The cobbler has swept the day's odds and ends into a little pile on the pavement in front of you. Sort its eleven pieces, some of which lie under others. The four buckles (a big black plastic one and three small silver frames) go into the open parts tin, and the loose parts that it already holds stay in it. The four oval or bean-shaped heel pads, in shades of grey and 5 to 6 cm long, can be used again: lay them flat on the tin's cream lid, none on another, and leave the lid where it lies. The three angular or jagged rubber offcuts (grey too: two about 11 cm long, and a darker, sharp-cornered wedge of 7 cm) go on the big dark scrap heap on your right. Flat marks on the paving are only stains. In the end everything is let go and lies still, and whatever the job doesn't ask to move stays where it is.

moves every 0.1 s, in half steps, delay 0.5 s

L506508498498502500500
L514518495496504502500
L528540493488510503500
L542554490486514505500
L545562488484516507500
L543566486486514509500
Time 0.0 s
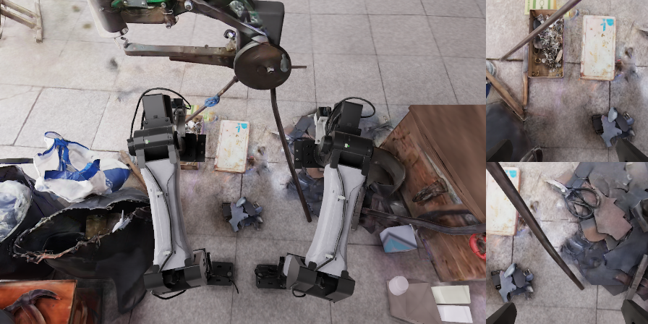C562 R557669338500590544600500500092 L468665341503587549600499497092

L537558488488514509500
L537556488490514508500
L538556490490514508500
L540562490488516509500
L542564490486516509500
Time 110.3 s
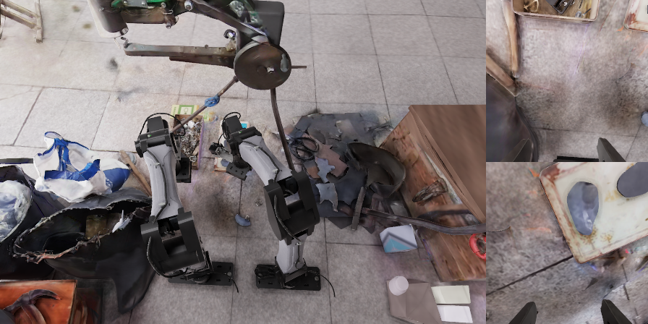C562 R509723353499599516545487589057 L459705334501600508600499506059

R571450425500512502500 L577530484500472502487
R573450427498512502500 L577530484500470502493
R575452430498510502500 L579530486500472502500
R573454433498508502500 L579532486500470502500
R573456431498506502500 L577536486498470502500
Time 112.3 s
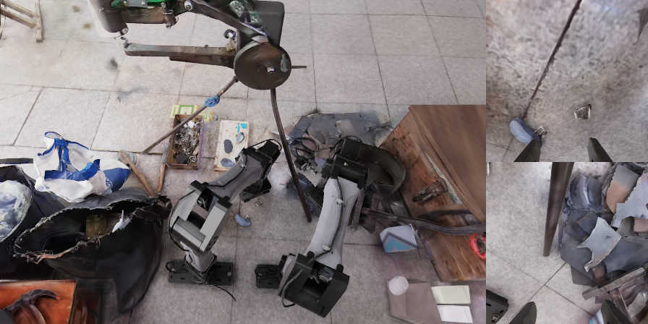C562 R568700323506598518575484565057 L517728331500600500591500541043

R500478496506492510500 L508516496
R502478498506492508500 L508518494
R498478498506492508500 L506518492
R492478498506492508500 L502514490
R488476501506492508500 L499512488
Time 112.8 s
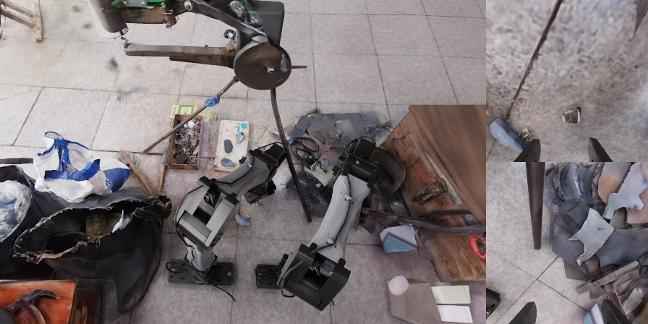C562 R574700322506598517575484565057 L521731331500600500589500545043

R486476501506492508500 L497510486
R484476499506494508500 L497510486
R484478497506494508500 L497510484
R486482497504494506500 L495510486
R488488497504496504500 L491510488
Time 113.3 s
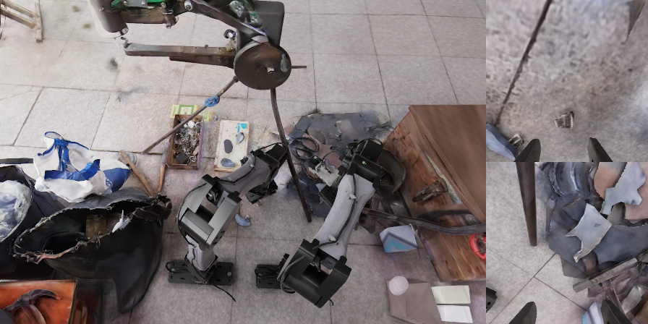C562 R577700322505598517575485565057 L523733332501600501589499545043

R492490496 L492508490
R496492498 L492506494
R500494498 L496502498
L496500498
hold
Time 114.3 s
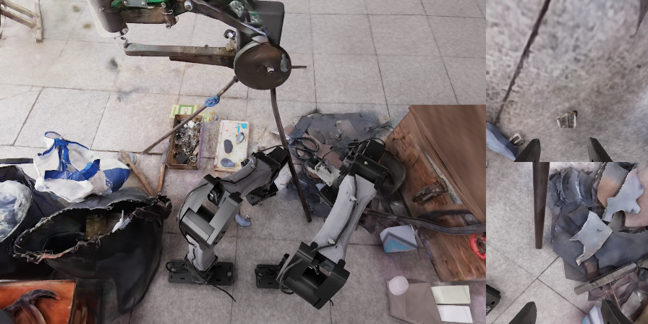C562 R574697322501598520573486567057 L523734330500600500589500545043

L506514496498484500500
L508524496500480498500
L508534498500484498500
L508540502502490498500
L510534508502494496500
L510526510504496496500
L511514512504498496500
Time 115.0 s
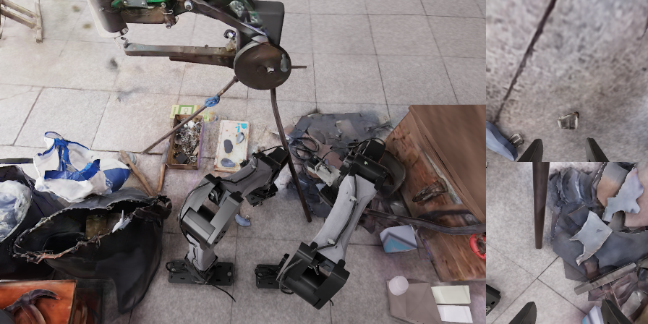C562 R574697322501598520573486567057 L522735330499600499587502549039

L508510510504498496500
L508510510
L508510510
L506510508
L506510508
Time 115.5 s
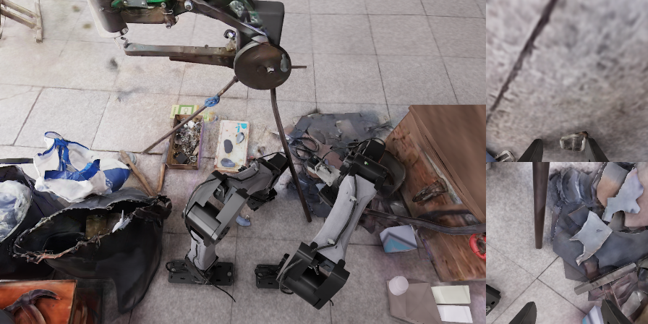C562 R574697322501598520573486567057 L522741328497600498584503554039

L506510508
L506510508
L506510508
L506510508
L506510508502500496462
L506510508502500496462
L502508502500500498481
L502508502500500498481
L502508502500500498481
L500500500
L500490500
L500474500
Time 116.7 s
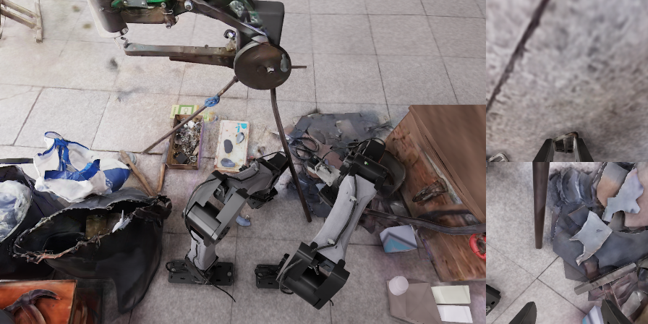C562 R574697322501598520573486567057 L523742329499600499584501554020

L502458502
L502434502
L502410502
L504404504
L502408502
L498430496
L496448494
L496456494
L500456498
L502456500
L502456502
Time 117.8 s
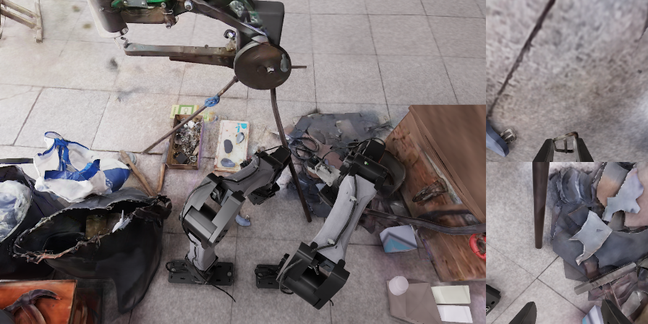C562 R574697322501598520573486567057 L524734330499600499584501554020

L502460502
L502474500
L500492496
hold
hold
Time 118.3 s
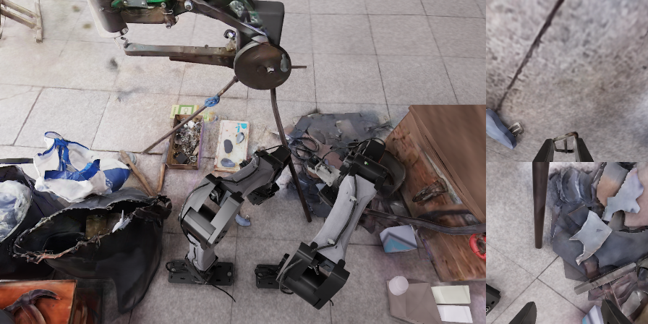C562 R574697322501598520573486567057 L523732329498600498584503554020

hold
hold
hold
hold
hold
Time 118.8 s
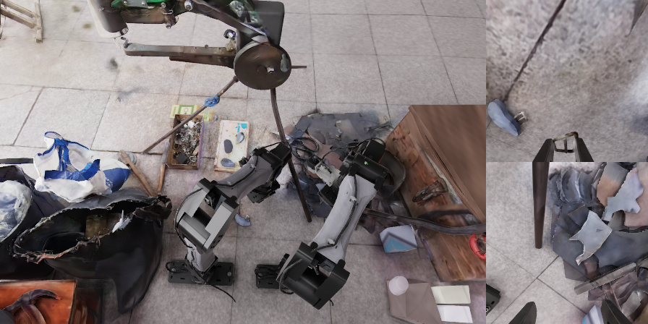C562 R574697322501598520573486567057 L523727329499600500584501554020

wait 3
L490500508502498500490
L481498517504496500490
R488506499 L457496532512492499490
R478510499498498500500 L434492545518488499490
R478510497 L444492539518490501490
R464520498496498502500 L436494541522490503490
R454530496494498502500 L432498545528490503490
R442534495494498502500 L414500552532486504490
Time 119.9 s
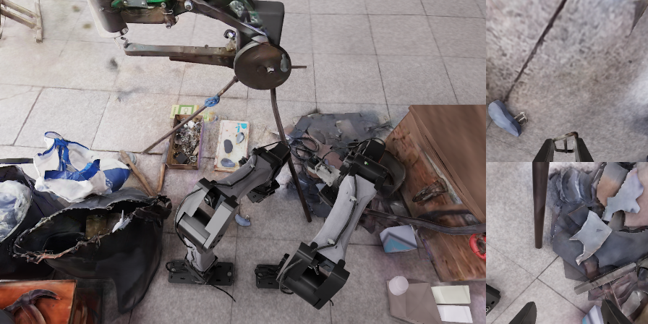C562 R574697322501598520573486567057 L522727330500600499584501554020

R458526498 L432498545528490505490
R454528498494502500500 L436494551528492505490
R442536499494502500500 L432496551528492505490
R424544498492500500500 L415496556530490505490
R444534497494504500500 L432496545526492507490
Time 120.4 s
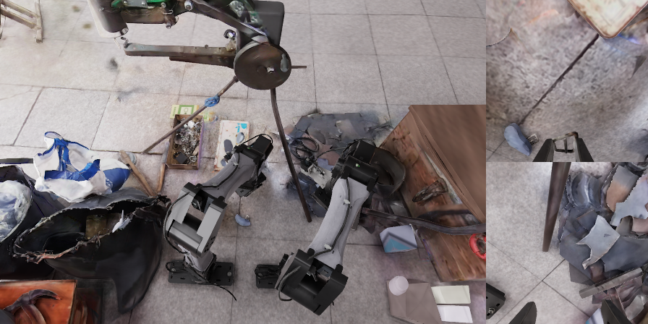C562 R569699321501598518571486569057 L511726336501600507579494561020

R446532499494506500492 L434494549524496507490
R440536497494506500492 L430492553524496505490
R426544493492504500495 L415492558524492505490
R444534495494506500500 L434494543520496505490
R446534497494508498500 L440494545518498503490
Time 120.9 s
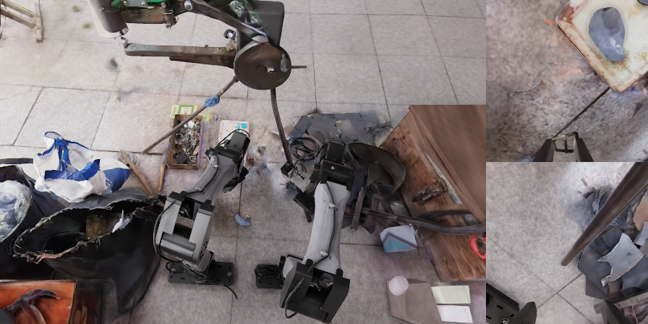C562 R557705320500599515567489573057 L498726343500598519574487566020

R438536497494508498500 L436494547518500501490
R424546492490504498500 L421496556518496501490
R444540493492506498500 L442496551516498501490
R446542493490508498500 L449498556516502501490
R440544493490508498500 L443496567516502499490
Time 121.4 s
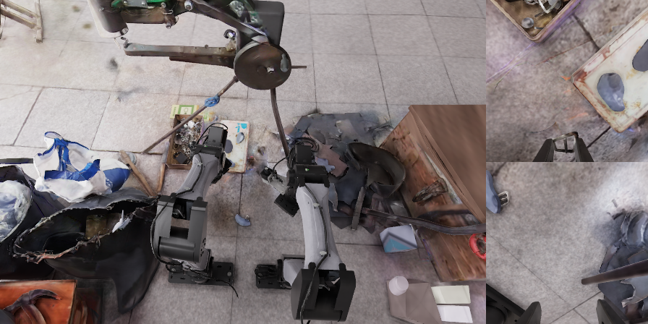C562 R544710319499599511565492575049 L485725351498596527571482569020

R425550489488504497500 L425494576518498499490
R443544489490506498500 L441494563516500499490
R445544489492506496500 L445500561516502499490
R439546489492506496500 L443504565516502499490
R431554485490502496500 L431508571516500499490
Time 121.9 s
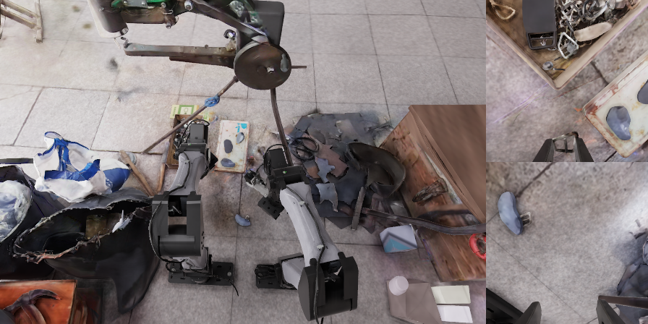C562 R532715318499600508564494576049 L473725356497595531569479570020

R447546488492504496500 L443506561516500501490
R459544490494506498500 L454510554514502501490
R465542490494504498500 L464514548514502501490
R467544486494502496500 L464518548514500501490
R471542485492502496500 L464516544512500501490
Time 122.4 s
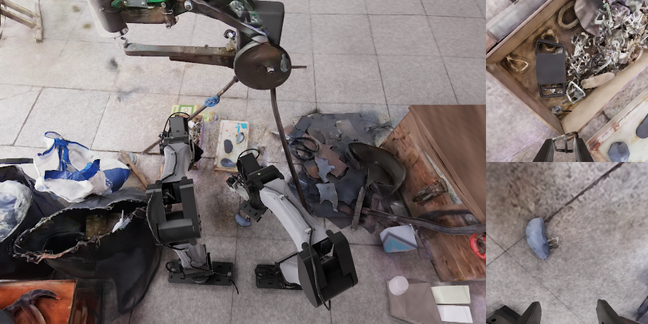C562 R519721317500600504562497578049 L460726364497594534566476571020

R477536487494502498500 L468512542514500501490
R485532489494502498500 L476504539514500501490
R489530486494502498500 L480506533512500501490
R491534484492500496500 L483510531512500501490
R491536484492500496500 L483516529510500502490
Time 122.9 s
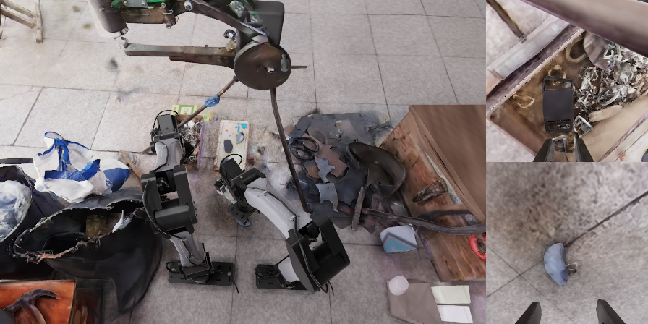C562 R510727316500600503562498579049 L453729369497593536566475571020

R493538484492500496500 L483518529510500502490
R495532484494500496500 L485516525510500502490
R495526484494500496500 L485512523510498502490
R497522484494500496500 L487508521508498502490
R499520486494500496500 L489508517508498502514
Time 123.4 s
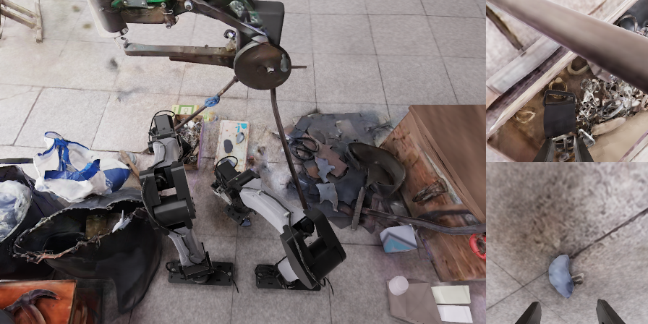C562 R508730317500600503562498578049 L451731371498593537566473570020

R499520484492500496500 L489506517506498502512
R499520484492500496500 L489506517506498502510
R501518486494500496500 L491506512
R502510490 L491504512506498502500
R500504496 L491504512506498502500
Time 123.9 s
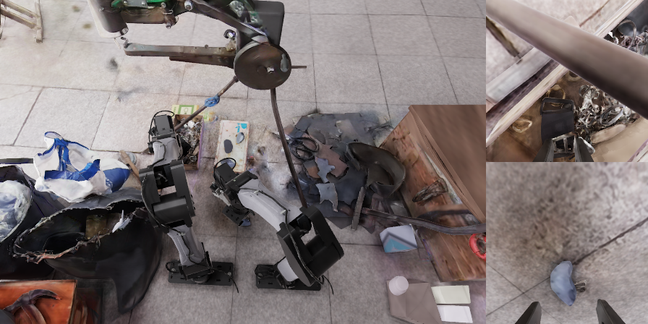C562 R507731316499600503562498579049 L450732372497592539566473570021

L492504508
L494506504
L498504500
L500504498
L502504496
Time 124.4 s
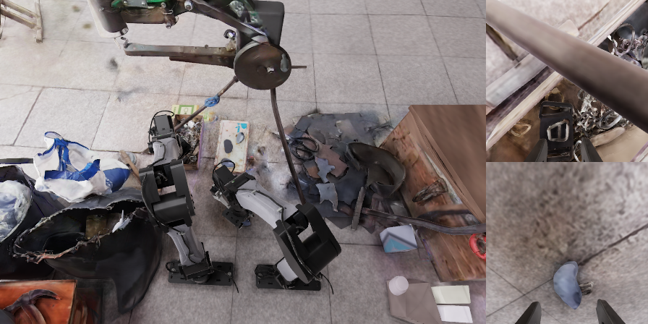C562 R507734315501600500562499579049 L450732373497592540566472570031

L502504496
L502504496
L502504496
L502504496
L502504496
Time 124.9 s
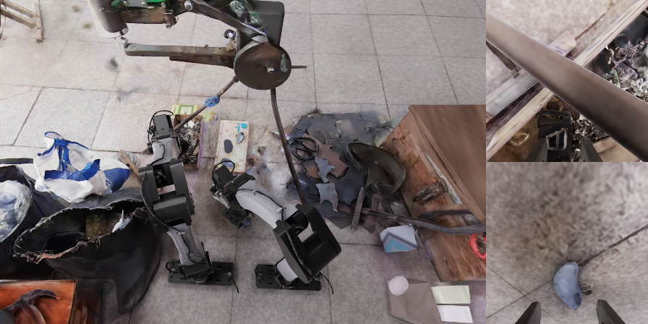C562 R507734315501600500562499579049 L449732375496591542566471569031

L502504496
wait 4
R498502500500496500500 L500488498
R496504500500492500500 L502478496
R492512500500486500495 L505458478496508502500
R490520502500482500495 L510440461494514504500
R490528504500484500500 L517428437492522506506
R492530504500488502500 L519420425492530510506
R494526506502492502500 L520432421492530508500
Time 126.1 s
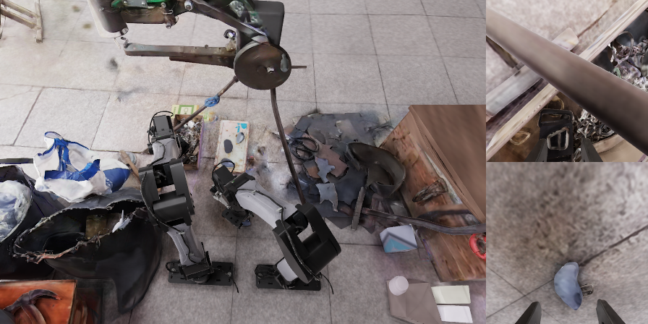C562 R507734315502600500562499579049 L449733374496591542566471569031

R494520506504492504500 L524454409484534509513
R494516508504494504500 L527468399480538509513
R494510508502494504500 L524472413484534507507
R494508506502494502500 L522466413484538507511
R494506506 L520464413482542509511
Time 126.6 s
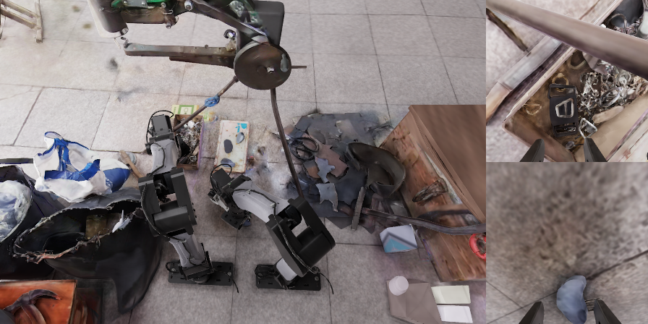C562 R506739314503600498557500582045 L451726367497592539572475565036

R496504504 L520458413480548509507
R498502504 L520454415478550509500
R498502502 L511440431476550509500
L502422450476550509500
L496410454478550511500
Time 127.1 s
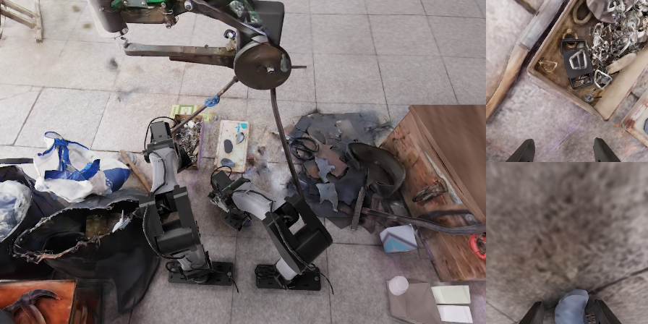C562 R506742314502600499556499583045 L454722353499595530584484551056

L497420440476550511500
L504454422472542509500
L506472418474534507500
R500502500500498500460 L503474438484522507500
R500502500500498500460 L500472456492514506500
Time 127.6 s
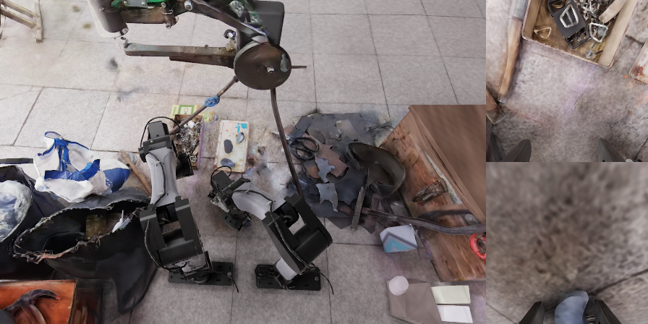C562 R506742314502600499556499583045 L456713345502598520596492527059

R500502500500498502474 L500474466494508504500
R500502500500500500473 L501476470496506504500
R500502498498500500473 L499476474496504504500
L499476476
L499478480
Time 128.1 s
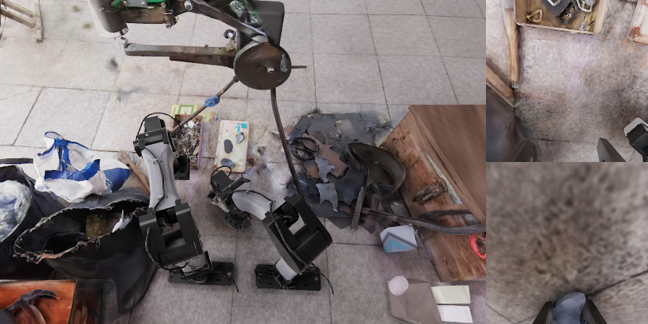C562 R506742315502600500555499583028 L456708338502599510600497508059

L499484488
L498488496
R500494498 L498494502
R500484498 L498496504
R500468500
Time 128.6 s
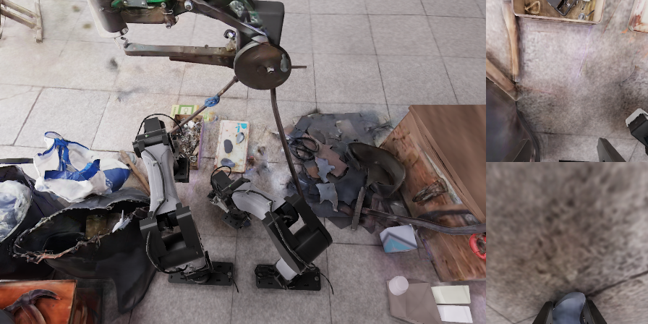C562 R506742315502600500555499584028 L456707335502600508600498505059

R498452502
R498438502
R496430504
R496432502
R498436498
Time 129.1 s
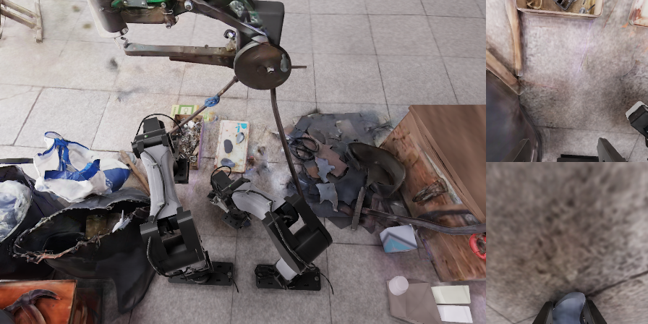C562 R506742315502600500554499584028 L456705333501600507600499505059

R500444498
R500450498
R498450500
R496448502504502504490
R496446504504502506490
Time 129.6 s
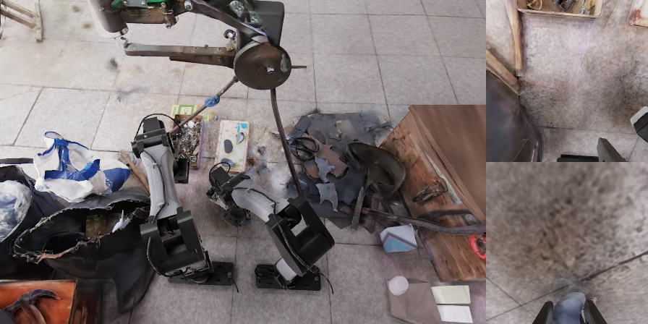C562 R506737315503600499554499584028 L456705333501600508600499505059

R496448502504502506490
R496454502504502506490
R496460500504502504490
R496462502504502504490
R496464504504502506490
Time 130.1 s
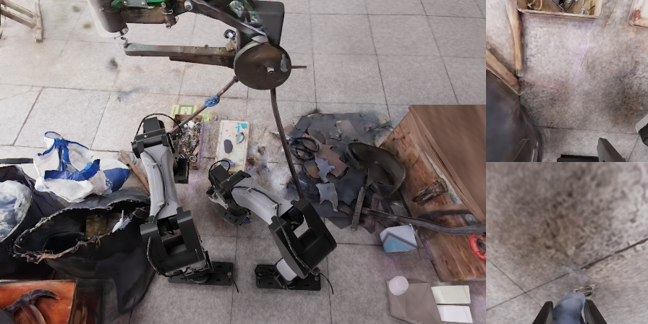C562 R506734314504600498554500584028 L456705334501600508600499505059

R494464504504502506490
R496470502504502506490
R498482500
R502494498
hold
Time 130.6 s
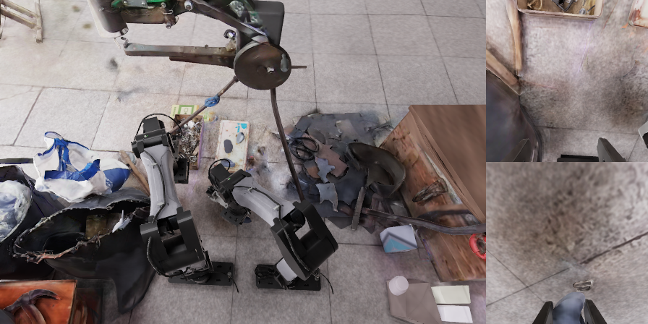C562 R506732314504600498554500584028 L456705334501600508600499505059

hold
hold
hold
R499498514502506500490
R497496524504512502490
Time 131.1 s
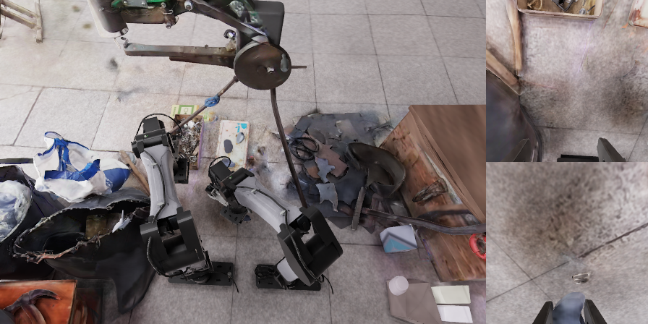C562 R506727315502600500554499584028 L456705334501600508600499505059

R498498550506524504490
R501504570504536504490
R502516588506544506490
R499524596506546508490
R498524576508536508490
R494526582508536508490
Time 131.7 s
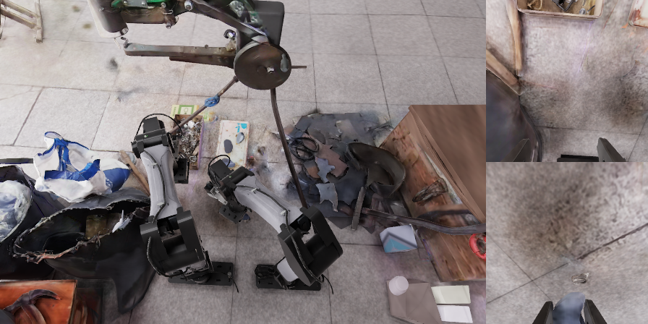C562 R505726316500600501556499583028 L456705334501600508600499505059

R492528588510538510490
R494528584510536508490
R496526590510538508490
R497522596512540509490
R496520586510536508490
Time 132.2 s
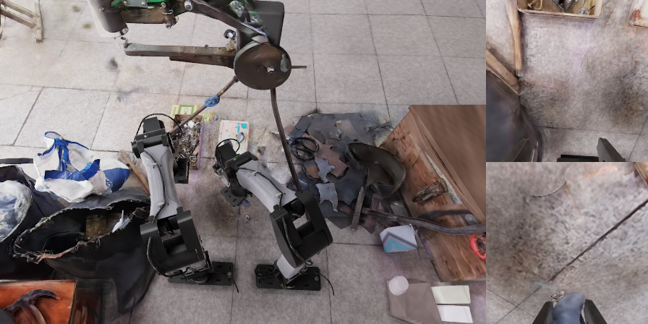C562 R506727330498600503574499568028 L456705334501600508600499505059

R498518590510538508490
R498516594510540508490
R500514584510536508490
R504510588510540508490
R504508590508542508490
